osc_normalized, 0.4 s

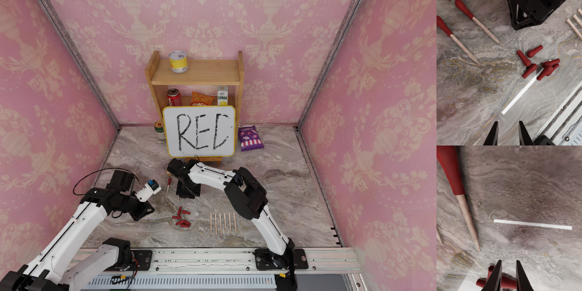R 251 82 31, -2 18 -98, -2 -98 -18, 16. L 167 215 109, 19 -40 -90, -70 -69 16, 23. Camera -122 -64 874, 63 0 -78, -1 -100 -1

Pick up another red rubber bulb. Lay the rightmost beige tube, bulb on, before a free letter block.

[-0.146, -0.251, 0.006, -0.076, 0.004, 0.021, 0.68, 0.012, -0.089, -0.039, 0.083, 0.000, -0.170, 0.51]
